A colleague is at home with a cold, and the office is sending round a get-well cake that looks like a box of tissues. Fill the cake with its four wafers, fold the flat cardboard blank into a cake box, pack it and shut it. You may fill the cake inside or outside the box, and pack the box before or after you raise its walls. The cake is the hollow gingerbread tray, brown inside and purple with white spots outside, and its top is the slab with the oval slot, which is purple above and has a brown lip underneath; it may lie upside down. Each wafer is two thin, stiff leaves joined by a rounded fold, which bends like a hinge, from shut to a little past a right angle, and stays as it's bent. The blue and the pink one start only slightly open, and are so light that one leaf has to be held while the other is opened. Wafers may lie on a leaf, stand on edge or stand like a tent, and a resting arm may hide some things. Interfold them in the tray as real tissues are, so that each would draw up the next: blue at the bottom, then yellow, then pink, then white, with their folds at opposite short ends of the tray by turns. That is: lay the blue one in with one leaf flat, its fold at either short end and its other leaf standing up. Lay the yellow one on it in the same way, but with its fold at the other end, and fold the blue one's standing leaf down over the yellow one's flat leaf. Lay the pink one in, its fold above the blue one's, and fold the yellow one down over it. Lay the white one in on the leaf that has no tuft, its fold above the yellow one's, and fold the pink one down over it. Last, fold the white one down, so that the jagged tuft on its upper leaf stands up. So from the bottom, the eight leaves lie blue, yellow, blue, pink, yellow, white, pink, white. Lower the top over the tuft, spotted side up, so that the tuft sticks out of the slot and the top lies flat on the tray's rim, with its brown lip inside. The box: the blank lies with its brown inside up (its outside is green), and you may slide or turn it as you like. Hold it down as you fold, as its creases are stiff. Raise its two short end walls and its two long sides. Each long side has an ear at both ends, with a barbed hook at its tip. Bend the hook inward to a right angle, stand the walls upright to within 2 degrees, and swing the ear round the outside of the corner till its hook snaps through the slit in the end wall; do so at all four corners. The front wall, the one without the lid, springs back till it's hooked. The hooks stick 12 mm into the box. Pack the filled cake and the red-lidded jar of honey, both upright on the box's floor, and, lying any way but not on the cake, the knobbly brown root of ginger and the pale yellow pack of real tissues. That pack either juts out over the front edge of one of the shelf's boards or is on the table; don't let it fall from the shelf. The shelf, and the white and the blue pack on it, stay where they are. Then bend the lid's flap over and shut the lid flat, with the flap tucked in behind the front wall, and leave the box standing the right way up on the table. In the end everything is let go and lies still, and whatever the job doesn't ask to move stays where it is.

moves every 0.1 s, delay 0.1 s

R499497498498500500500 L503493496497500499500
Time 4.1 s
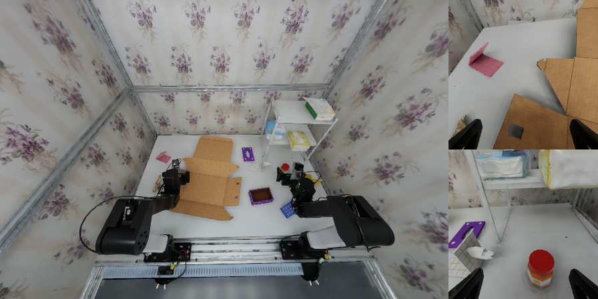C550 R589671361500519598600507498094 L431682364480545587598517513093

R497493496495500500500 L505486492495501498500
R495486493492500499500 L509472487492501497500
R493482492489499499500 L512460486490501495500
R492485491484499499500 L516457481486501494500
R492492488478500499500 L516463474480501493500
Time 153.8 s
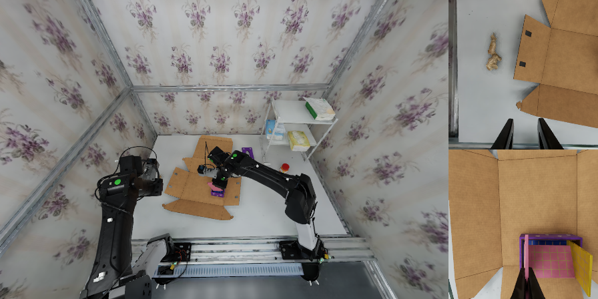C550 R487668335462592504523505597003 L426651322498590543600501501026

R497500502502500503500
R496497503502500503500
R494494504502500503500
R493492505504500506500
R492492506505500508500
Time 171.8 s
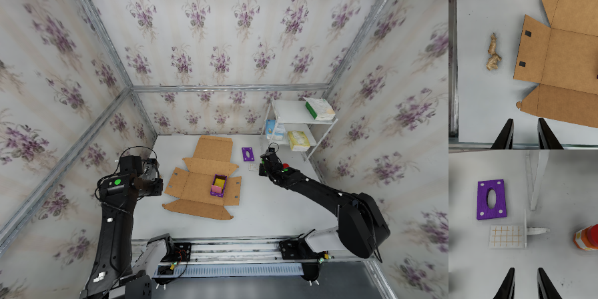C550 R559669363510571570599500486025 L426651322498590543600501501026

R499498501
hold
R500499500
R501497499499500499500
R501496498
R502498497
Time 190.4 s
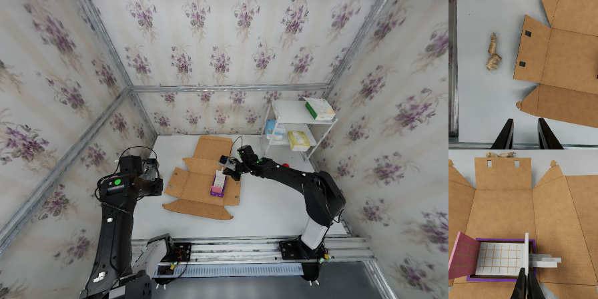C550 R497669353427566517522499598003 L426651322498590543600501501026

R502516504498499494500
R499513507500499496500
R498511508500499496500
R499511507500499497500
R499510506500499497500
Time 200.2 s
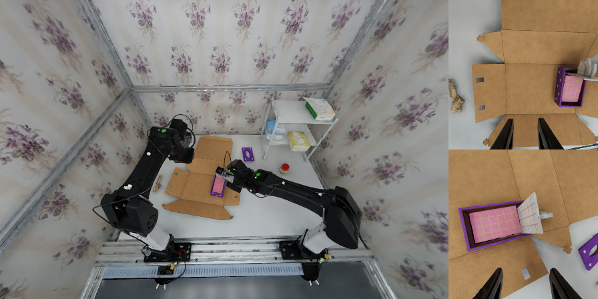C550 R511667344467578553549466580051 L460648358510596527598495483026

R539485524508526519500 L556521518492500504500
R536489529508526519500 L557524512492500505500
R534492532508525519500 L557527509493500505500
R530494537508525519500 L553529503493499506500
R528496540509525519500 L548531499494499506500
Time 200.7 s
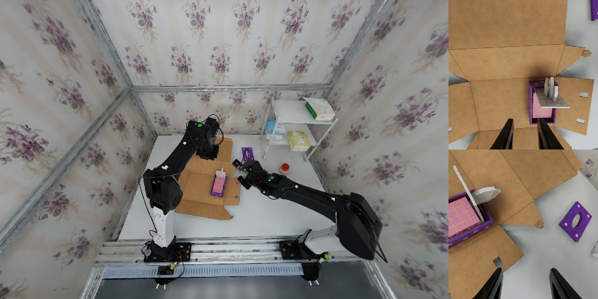C550 R527669353474570566575472560051 L487657365509598520597496477026

R523498545509525519500 L531535495495498505500
R521507548509525518500 L516539493496497505500
R519514552508525517500 L502535491498496504500
R518516554508525517500 L496528492500496503500
R516512553509524517500 L495513486503497501500
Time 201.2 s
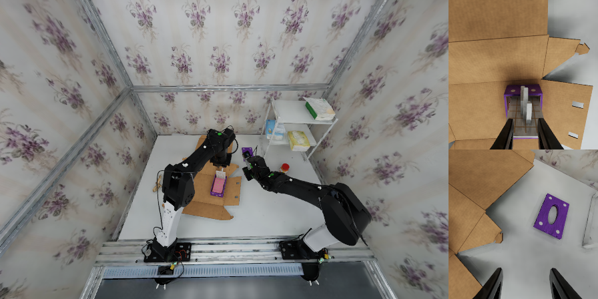C550 R536677370484564576592483534051 L495674360502600510597500477026

R514504554510523518500 L495497483506498499500
R510494550511520517500 L497491479507499498500
R509491545511518516500 L497494477506499498500
R508491536510516513500 L496504476504499499500
R508494530508514511500 L495512477503498500500
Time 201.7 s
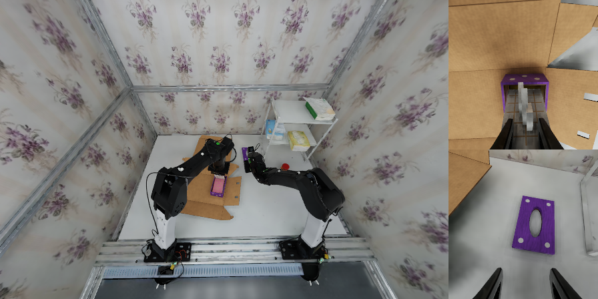C550 R540684385493558581599495512051 L493676351504599513597499477026

R507493523507511508500 L496518481503498500500
R506492518506509507500 L497520485503498500500
R505490513506507505500 L498519492503498500500
R504490510505505504500 L499516496504498500500
R504490509505504503500 L500513500504498500500
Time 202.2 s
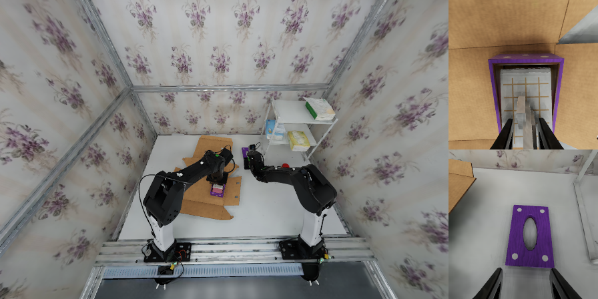C550 R541685389496556583600499506051 L491685343503599511597500477026

R504491508504504503500 L500512500504499500500
R504491508504504503500 L500509501504499500500
R504492508504504503500 L499508500503499500500
R504492508504504503500 L499506500
R504491508504504503500 L499506500
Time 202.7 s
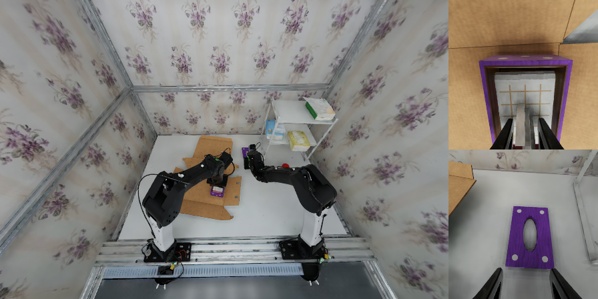C550 R541684389496556583600499505051 L492689343504599514597499478026

R504492507504504503500 L499506500
R504492507504504503500 L499506500
R504492507504504503500 L498497499
R504492507504504502500 L498487498
R504492507504504502500 L498478497
R504493506503503502500 L498469496
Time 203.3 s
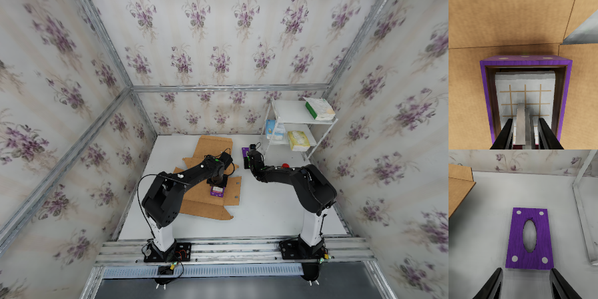C550 R541684390496555584600500504051 L492689343504599515598499478026

R503494506503503502500 L498462497
R503494506502502502500 L497458496
R502494505502502502500 L496464494
R502494505502502502500 L495472493
R502495504502502502500 L494481492
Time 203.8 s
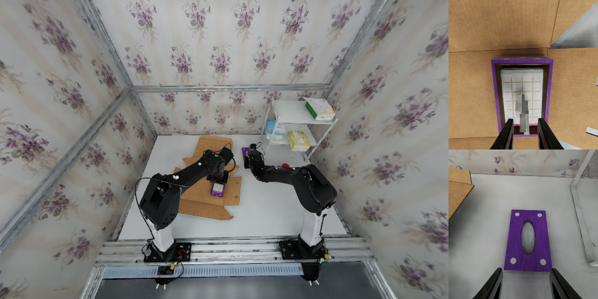C550 R541683390497554584600500504051 L493680344505599516598499478026

R502495504502502502500 L495485494
R502495504502502502500 L496485495
R502495504502502501500 L497485497
R502496504502502501500 L497485497
R501496504 L498485498
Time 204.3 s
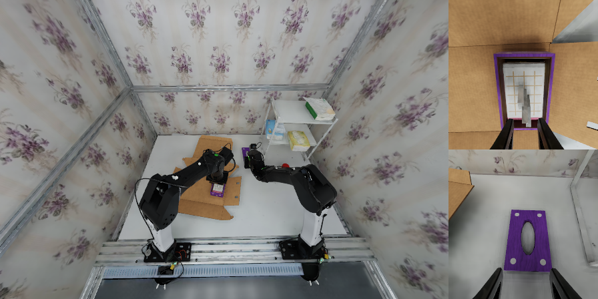C550 R542683390497554584600501503051 L492680342504599514598500478026

R501496504 L498485498
R501496504 L498485498
R501496503 L498485498
R501496503 L498485498
R501497503 L498486499
R501497502 L498491499
R501497502 L498497499
R501498502 L498501499
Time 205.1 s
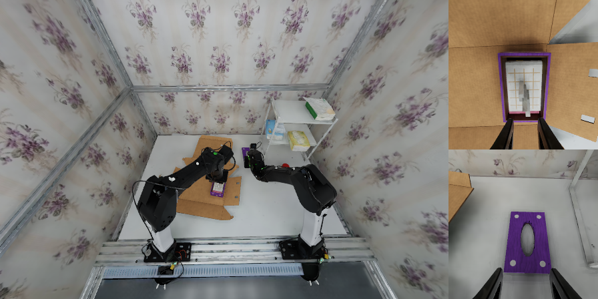C550 R542683391497553584600501503051 L492675342504599516598500478026

R501498502 L499501499
R501498502
R501498502
R501498502
R501498502
R501498501
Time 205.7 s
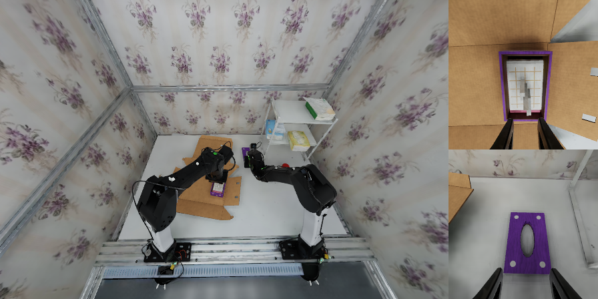C550 R542683391498553585600501502051 L491676342503599515598500478026

hold
hold
hold
R500504504500500500540
R501508508500500500540
R501512511500500500522
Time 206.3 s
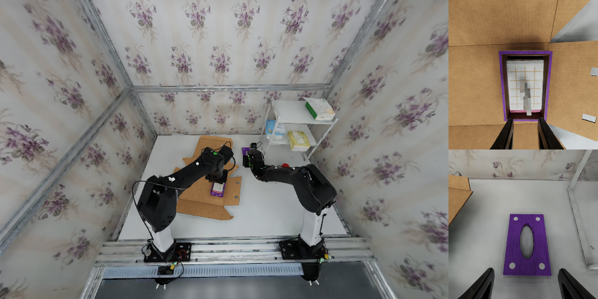C550 R542683392498552585600501501090 L491676342503599515598500478026

R501514511
R499514510
R497514510
R496515509
R496517509
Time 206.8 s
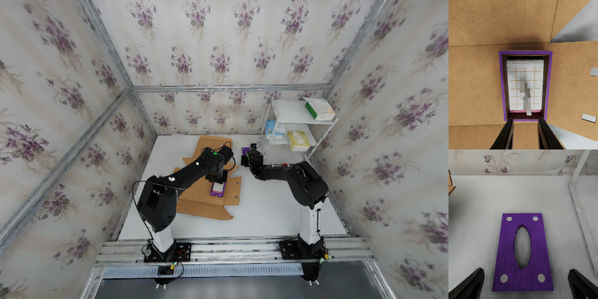C550 R543689396500553585600501499092 L491676342503599515598500478026

R496514506
R495511505
R495504503
R495501502
R495500501
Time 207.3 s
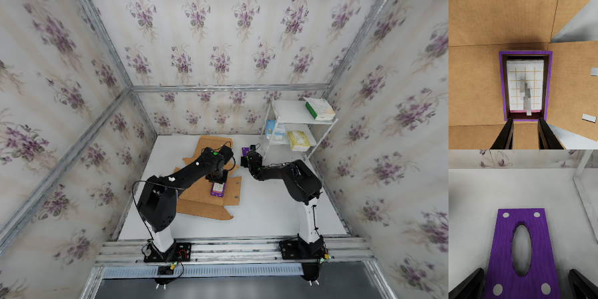C550 R543694398500553585600502499092 L491676342503599515598500478026

R496500500
R496501499
R496502499
R496502499
R496502499
R496502499
R496502499
R497502499
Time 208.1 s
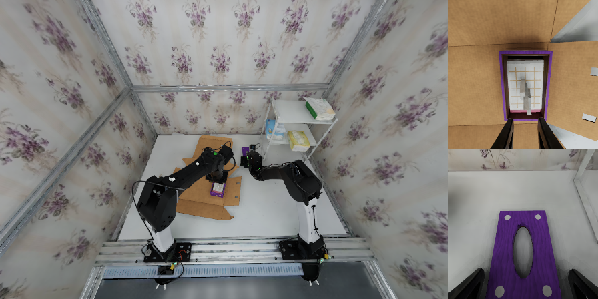C550 R543693398499552585600502499092 L491676342503599515598500478026

R498502499
hold
hold
hold
hold
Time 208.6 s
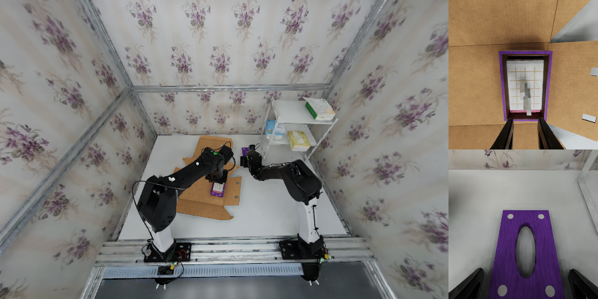C550 R542694398498552585600502501092 L491676342503599515598500478026

R500501499500501500495 L500487499503502497540
R500501499500501500495 L500473498507505493540
R500501499500501500490 L499452495512508488540
R500500499500501500490 L498436492515511484527
R500500500500501500490 L497433487517514483517
